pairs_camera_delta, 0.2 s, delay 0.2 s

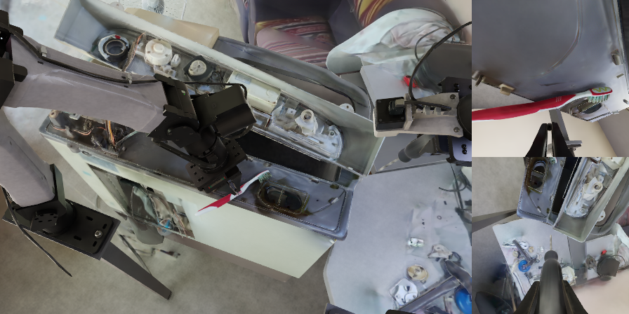R 262 -20 504, -13 27 95, 5 -96 28, 23. L -4 58 710, 37 59 71, 83 -56 3, 6. Camera 705, 0 -45 -89

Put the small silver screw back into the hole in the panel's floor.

R: position x=+0 y=+0 z=+0 grip=-23 | L: position x=+50 y=-15 z=-41 rotation rx=+12.4 ry=+18.6 rz=-4.4 grip=-4
